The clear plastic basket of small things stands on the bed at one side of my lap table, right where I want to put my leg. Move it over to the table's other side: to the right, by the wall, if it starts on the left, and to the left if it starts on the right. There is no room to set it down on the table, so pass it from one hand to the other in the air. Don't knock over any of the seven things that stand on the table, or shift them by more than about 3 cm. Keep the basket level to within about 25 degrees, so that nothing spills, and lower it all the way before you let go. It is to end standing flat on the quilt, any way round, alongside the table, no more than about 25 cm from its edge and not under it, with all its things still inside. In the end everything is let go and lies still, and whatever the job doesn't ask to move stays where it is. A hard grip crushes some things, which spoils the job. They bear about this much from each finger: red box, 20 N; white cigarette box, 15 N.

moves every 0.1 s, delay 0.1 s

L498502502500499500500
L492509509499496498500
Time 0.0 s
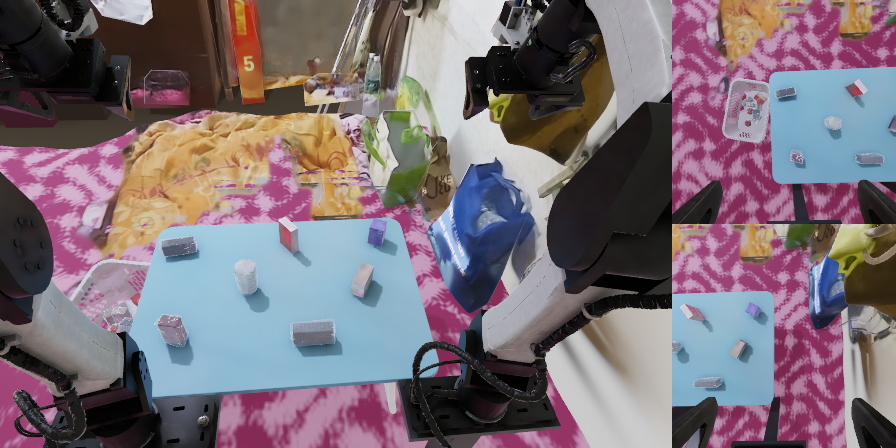C543 R562568383497588547600499508094 L426567371496588548600501508094

L483520519498492497500
L471534530497487495500
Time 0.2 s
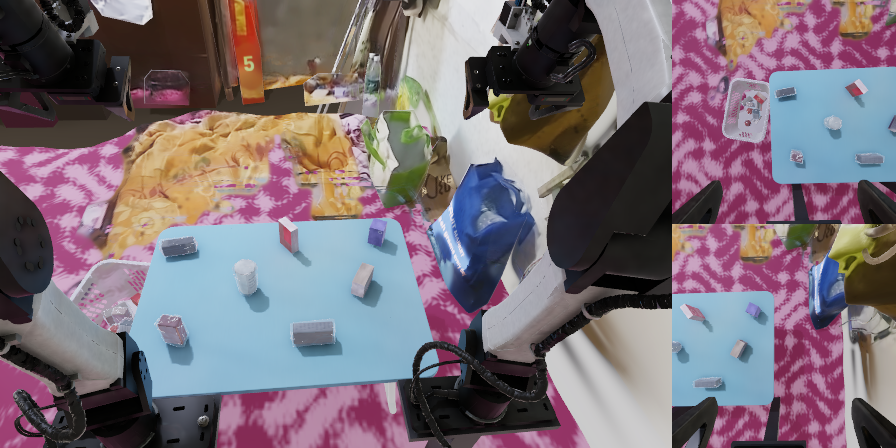C543 R562568383497588547600499508094 L425568371496588547600500509094

L459548538496481493500
L449559541497477491500
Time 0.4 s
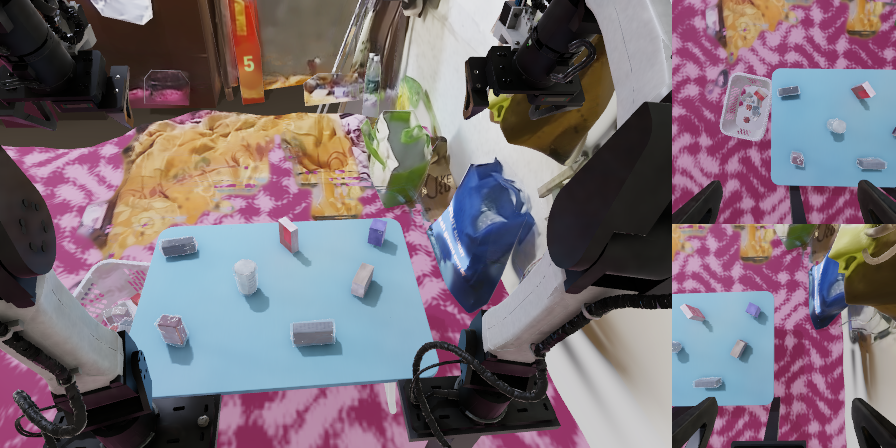C543 R562568383497588547600499508094 L421575375495590543599498515094

L442570540498473491500
L436580535498470490500
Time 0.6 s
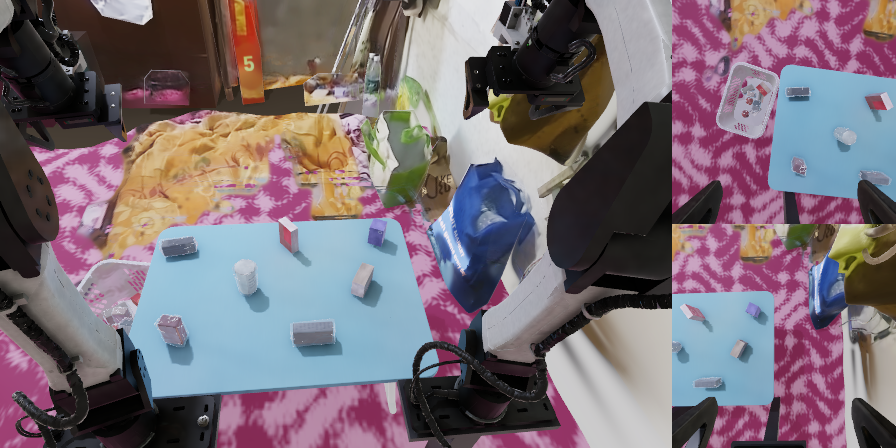C543 R562568383497588547600499508094 L412586380495593537596495527094

L433589527499468490500
L432597517500466489500
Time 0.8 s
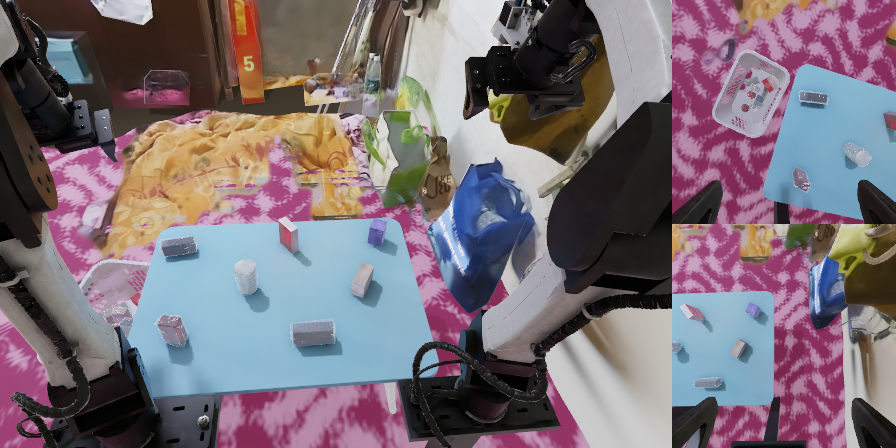C543 R562568383497588547600499508094 L403601384494595532590491543094

L436603503500464489500
L442604492500463489500
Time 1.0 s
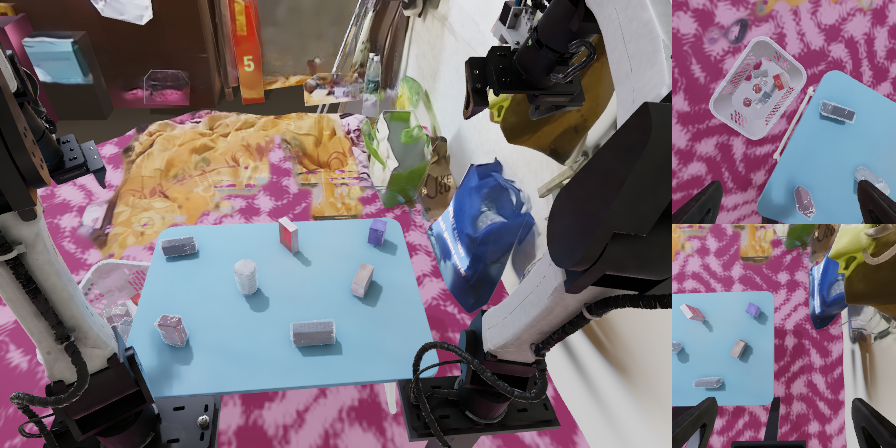C543 R562568383497588547600499508094 L392619383495596526580489559094

L451603481501463490500
L461600472502464490500
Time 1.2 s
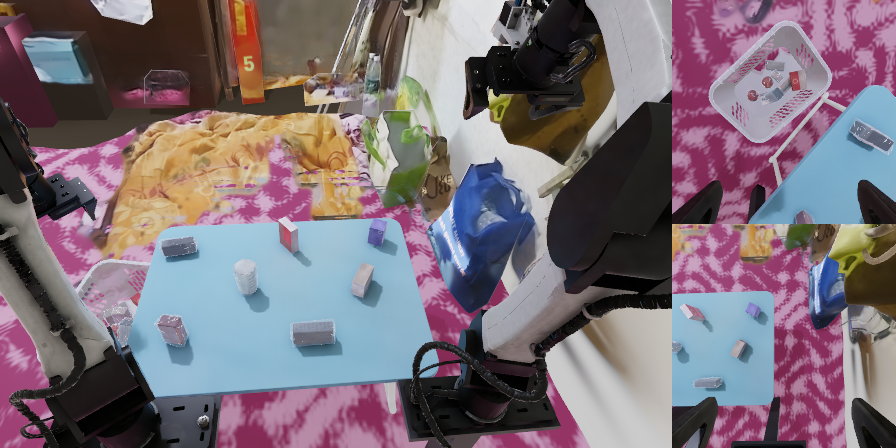C543 R562568383497588547600499508094 L383637379496598521566487574094

L472593465502466491500
L481584463502468492500
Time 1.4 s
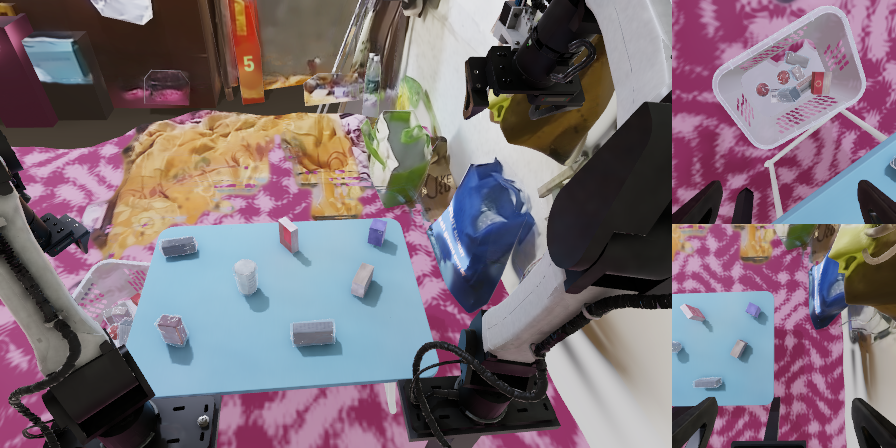C543 R562568383497588547600499508094 L378654372498599517550486585094

L489574464502470493500
L496562467502474494500
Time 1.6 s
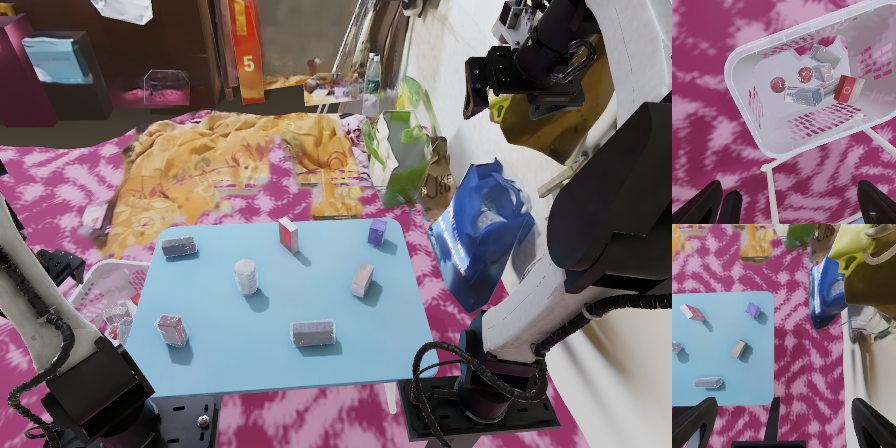C543 R562568383497588547600499508094 L376668364500599515535486593094

L501550471502477495500
L503537478503482495500
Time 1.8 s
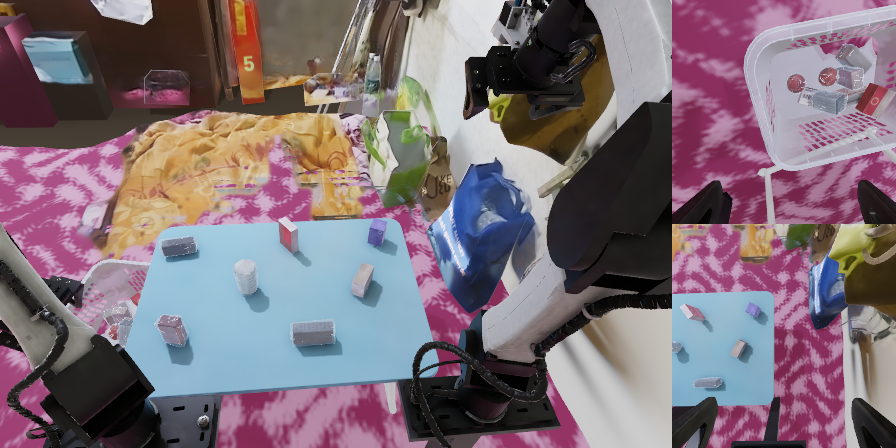C543 R562568383497588547600499508094 L376678357501599514522487597094

L503524487503488496500
L502513496503493497500
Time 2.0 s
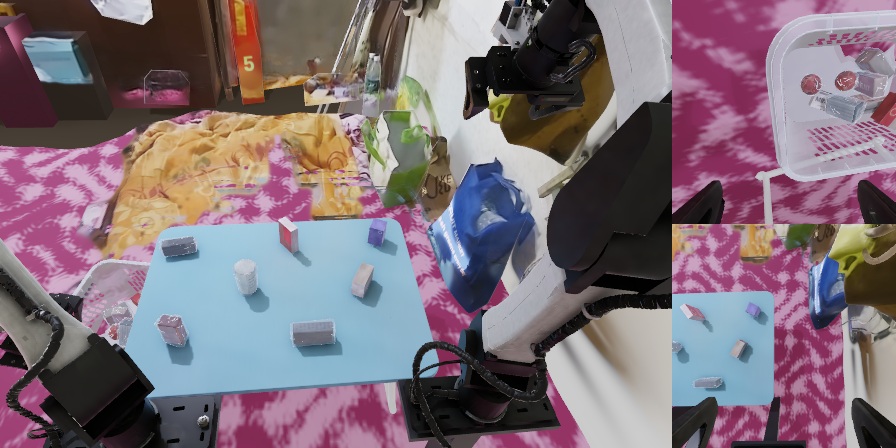C543 R562568383497588547600499508094 L376683353501599514513486598094

L503507500502496498500
L506505500502497497500
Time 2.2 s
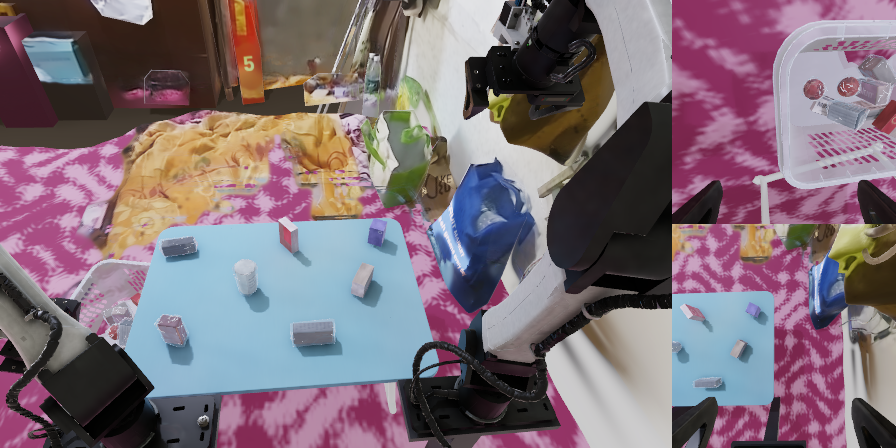C543 R562568383497588547600499508094 L375685352500599515510485598094

L508505498501498496500
L510506497500499495500
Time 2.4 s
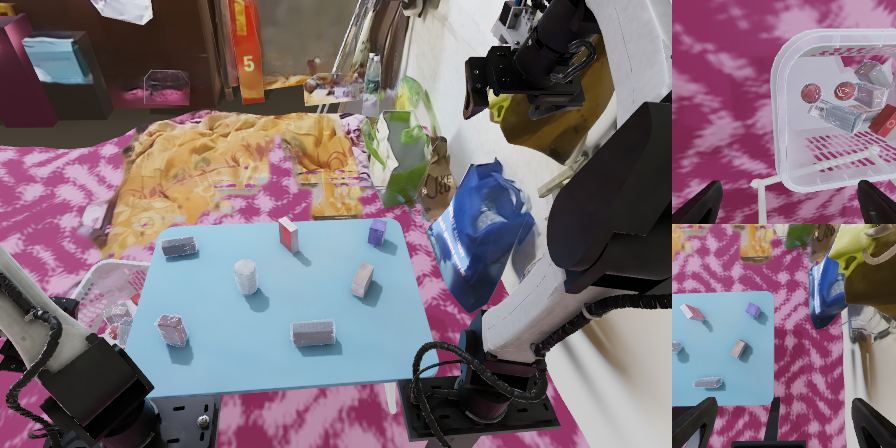C543 R562568383497588547600499508094 L375685353498599516509484598094

L510506497500499495500
L509505496500499495500
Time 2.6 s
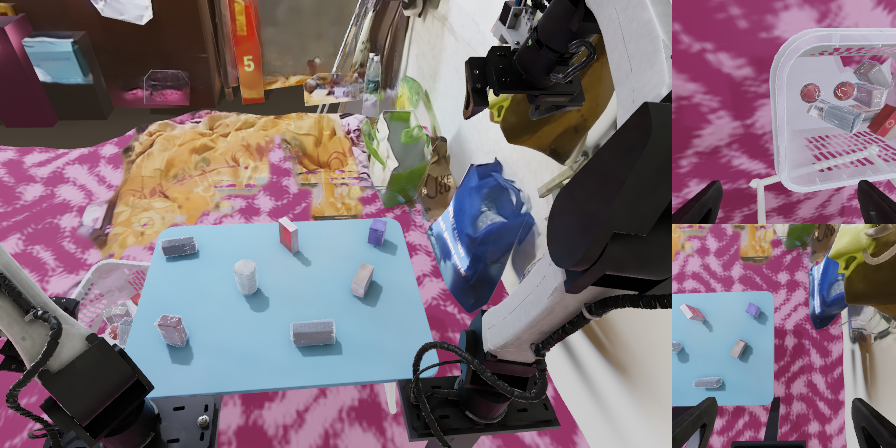C543 R562568383497588547600499508094 L375685353499599516509484598094

L507504497500499496500
L505502497
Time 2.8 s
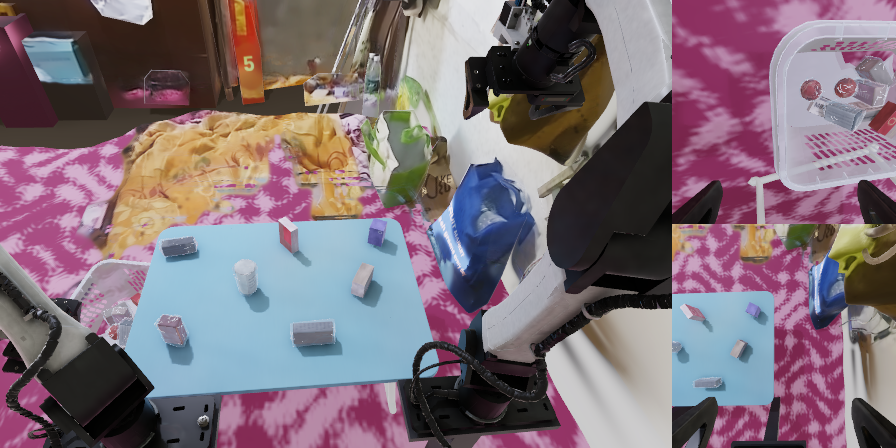C543 R562568383497588547600499508094 L376686353500599517509483598094

L503501498
L502500498
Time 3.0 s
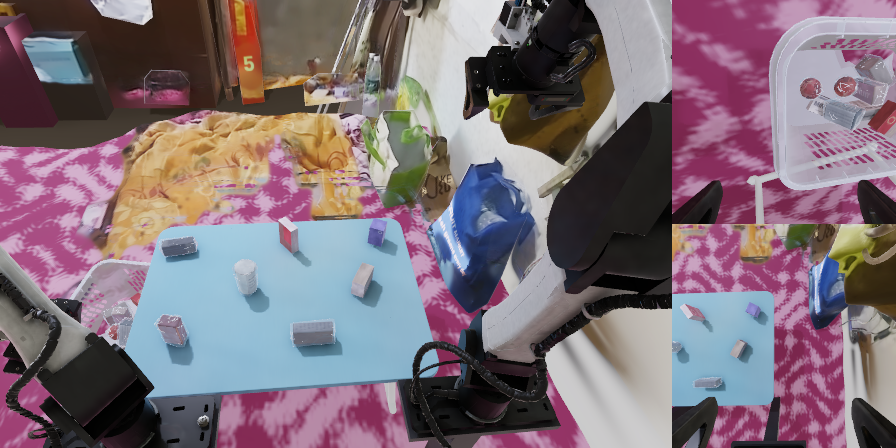C543 R562568383497588547600499508094 L376686353501599517508483598094

hold
hold
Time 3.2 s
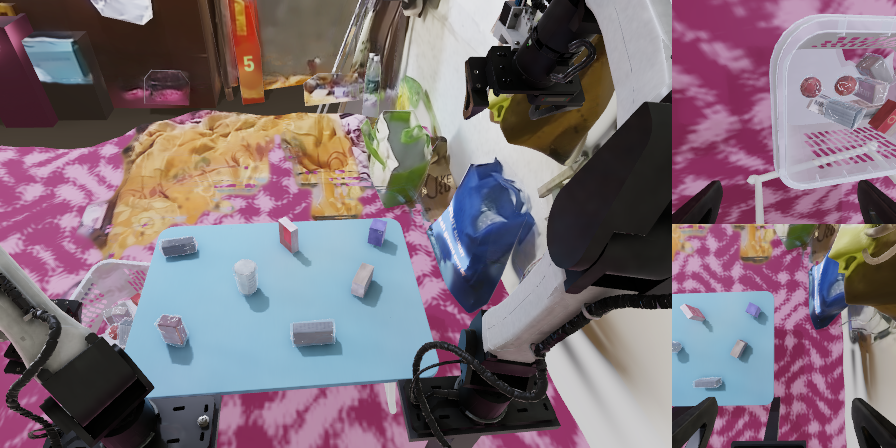C543 R562568383497588547600499508094 L376686353502598517508483598094

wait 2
L499514500499500500482
L497527502499501500482
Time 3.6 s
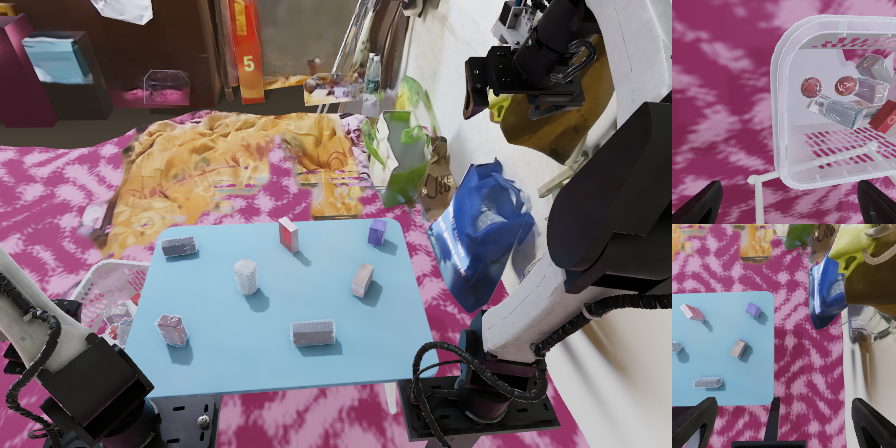C543 R562568383497588547600499508094 L377686353502599517508483598090

L494537504500501501490
L486533511502501504500
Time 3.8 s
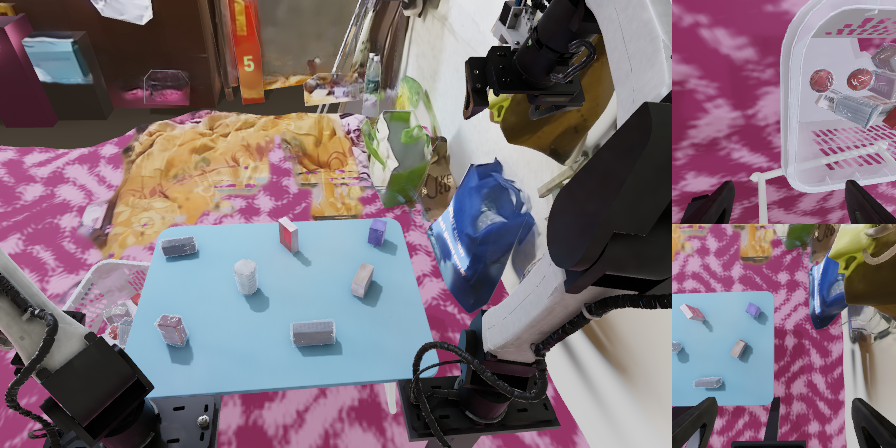C543 R562568383497588547600499508094 L380692350507599514507486599077

L479524516504501507500
L477513518504500508500
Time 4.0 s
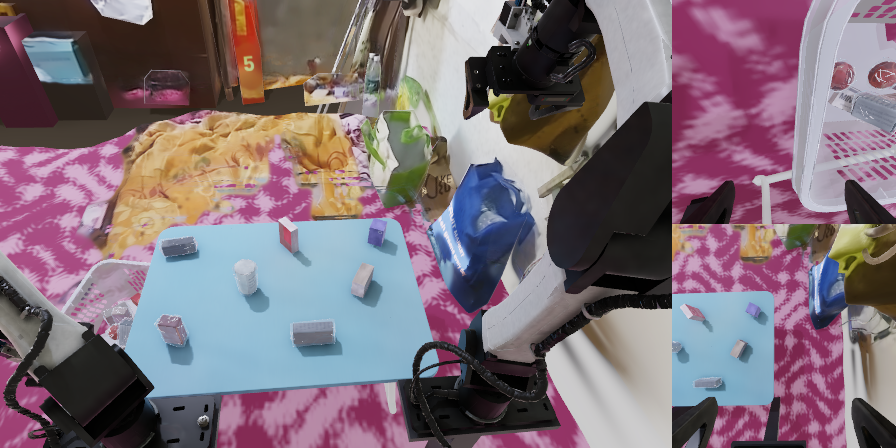C543 R562568383497588547600499508094 L381698350509599512506487599077

L480511517504501507500
L484510515503501506500
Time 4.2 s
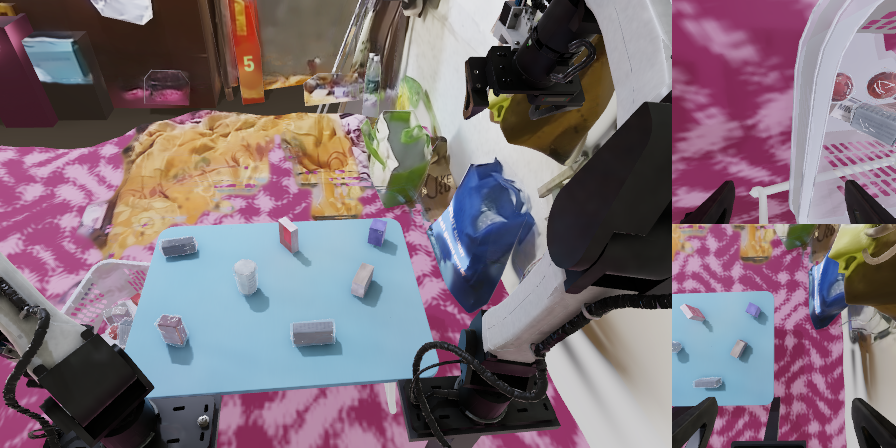C543 R562568383497588547600499508094 L379701351507599514507486599077

L486511513503501505500
L488510512502500505500
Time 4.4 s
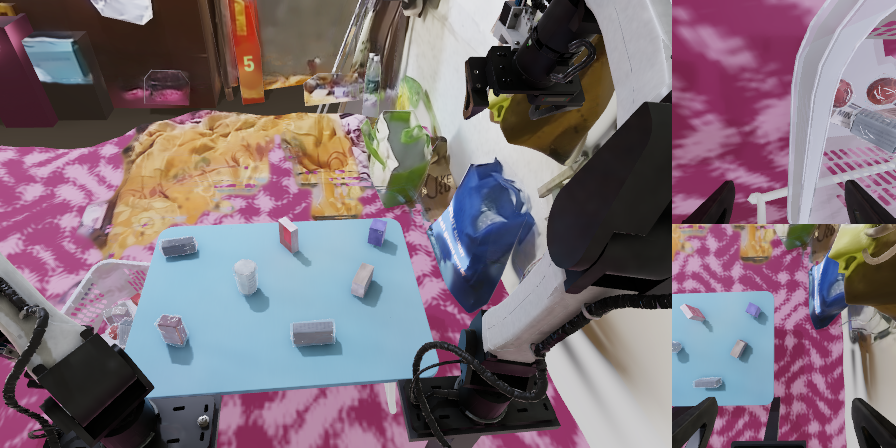C543 R562568383497588547600499508094 L378703351506599514507485599077

L487508513503500505500
L487507514503501505500
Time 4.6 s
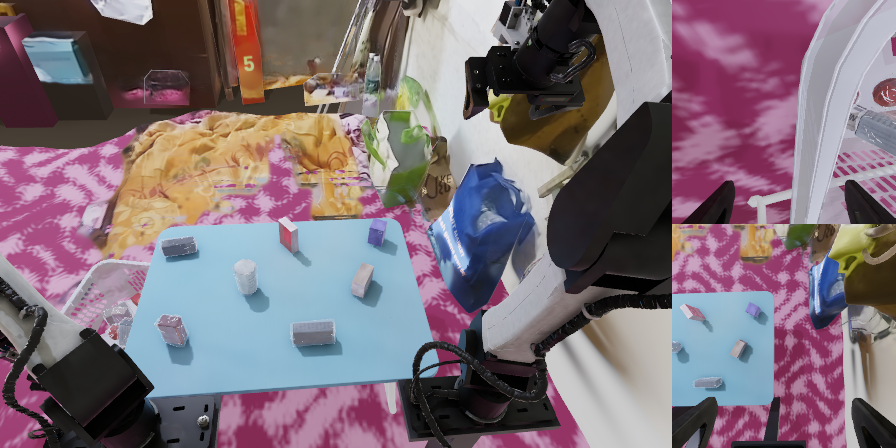C543 R562568383497588547600499508094 L379705351507599514506486599077

L487507514503501505500
L487507514503501505500
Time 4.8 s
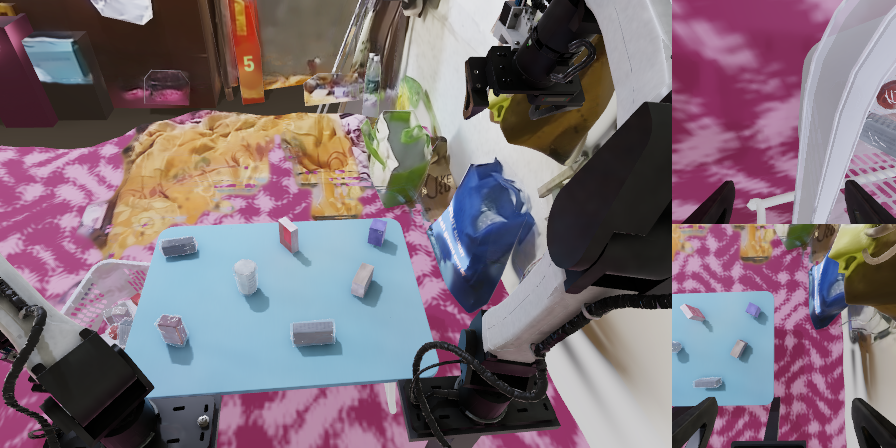C543 R562568383497588547600499508094 L378706351507599514506486599077

L488504514503501505500
L489501513502501505500
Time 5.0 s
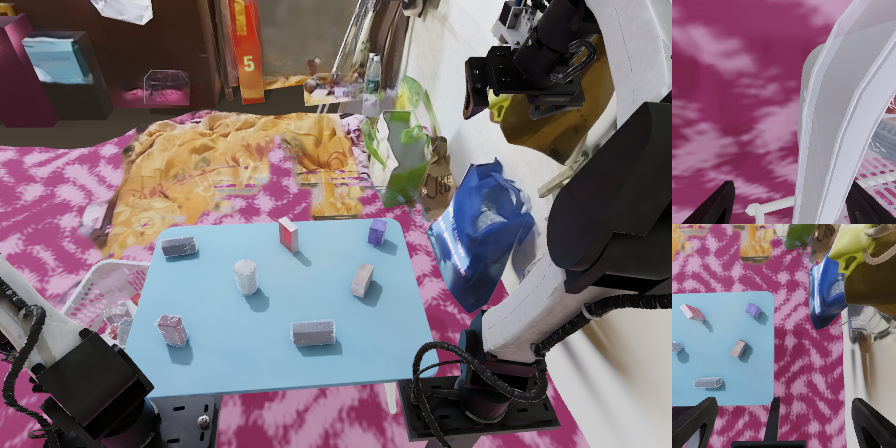C543 R562568383497588547600499508094 L378708352506599514506485599077

L489499513502501505500
L489499513502501505500
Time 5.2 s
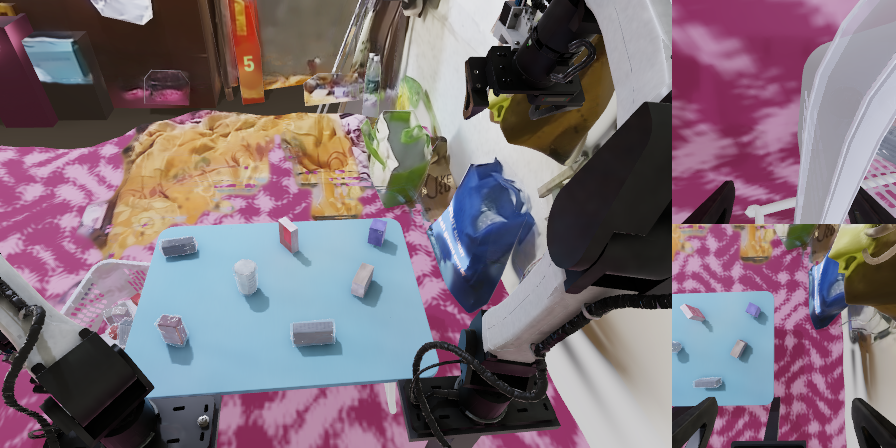C543 R562568383497588547600499508094 L378708352506599514505485599077

L489499513502502505500
L489499512502502505500
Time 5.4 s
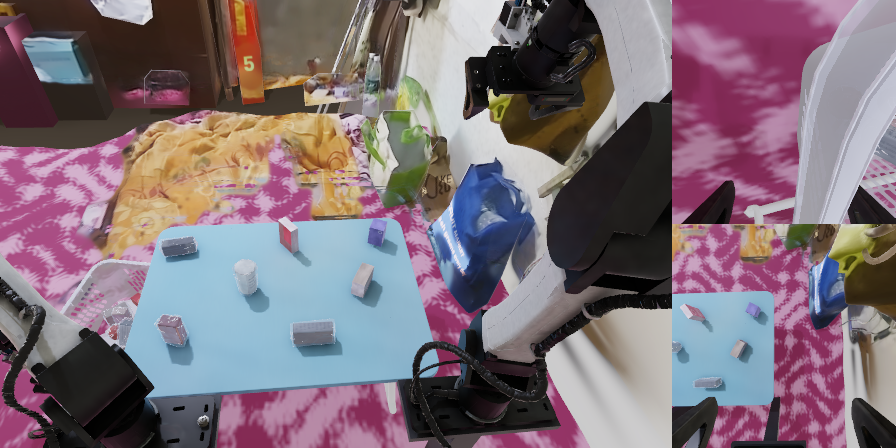C543 R562568383497588547600499508094 L378708352506599514505485599077

L491499510502502504500
L495500505501501503500
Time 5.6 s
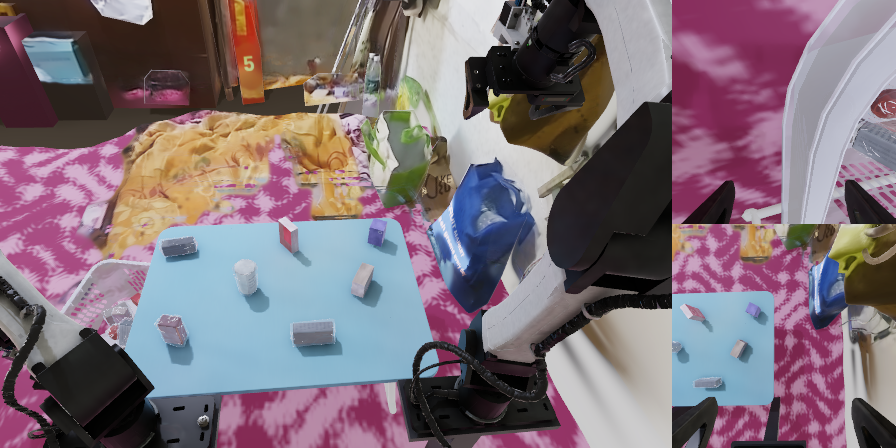C543 R562568383497588547600499508094 L376708354504599516507484599077

L497500501
hold
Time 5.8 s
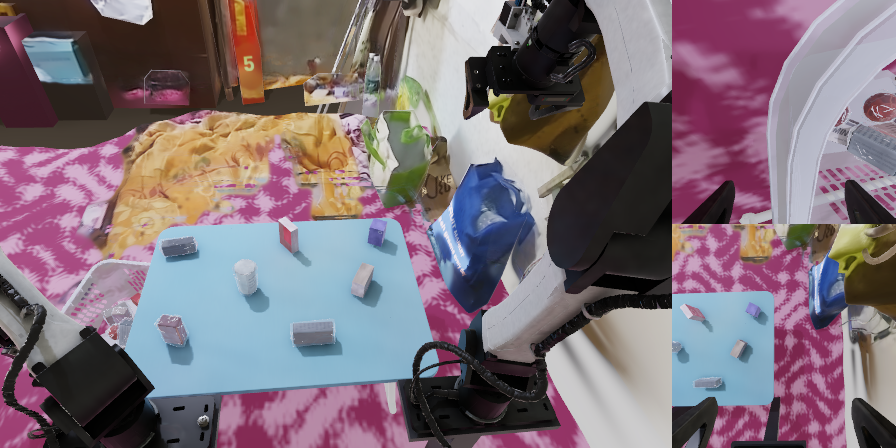C543 R562568383497588547600499508094 L376708355503599517507483598077

hold
hold
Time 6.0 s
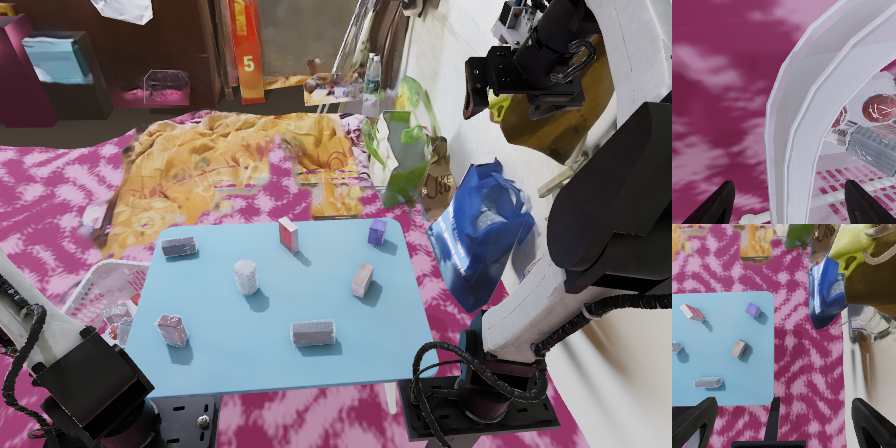C543 R562568383497588547600499508094 L375708355503599517507483598077

L501500499500500500460
L501501499500500500460
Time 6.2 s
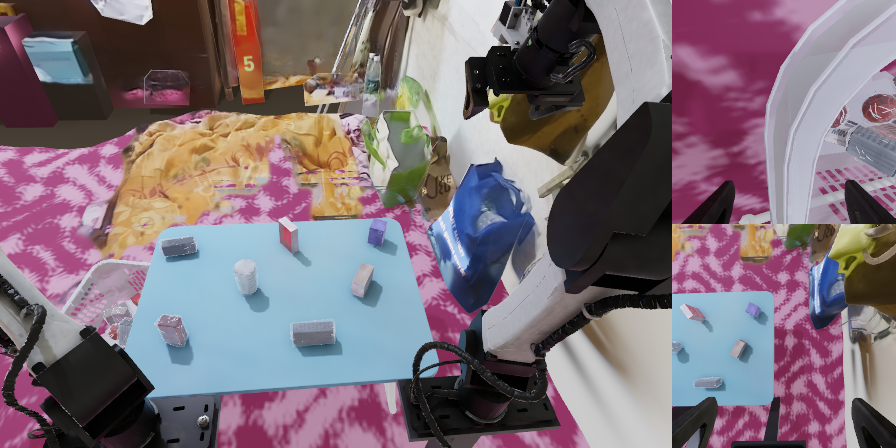C543 R562568383497588547600499508094 L375708355503599517507483598077

L501501499500500500460
L501501499499500500463
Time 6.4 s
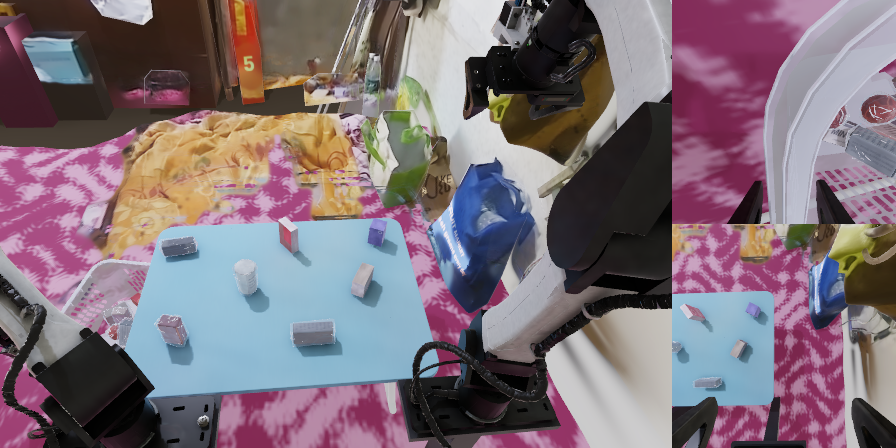C543 R562568383497588547600499508094 L375708355502599517507483598033

L501500499499500500473
L501500499500500499486
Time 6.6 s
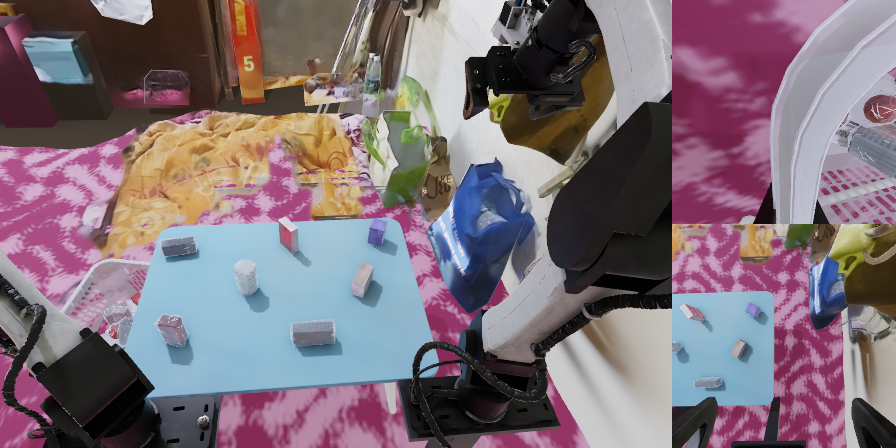C543 R562568383497588547600499508094 L375708355502599517507483598015

L501500499500500499486
L501500499500500499486
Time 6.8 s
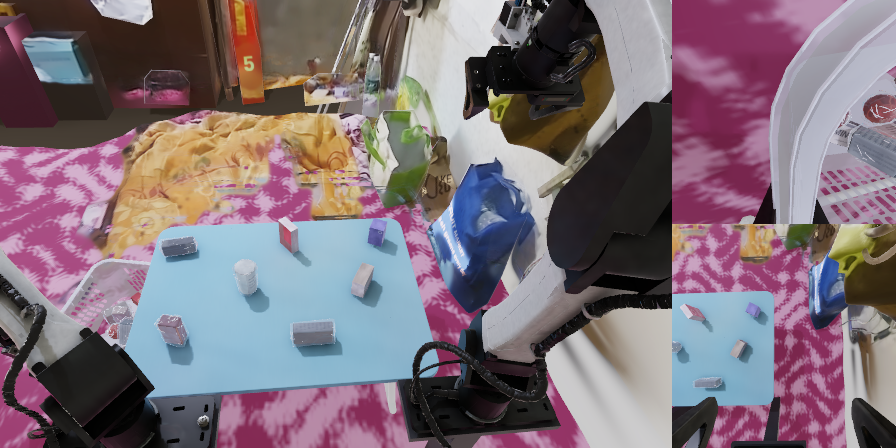C543 R562568383497588547600499508094 L375708355502599517508483598015

L501492499
L500485500
L500473500
L500461499
L499462501
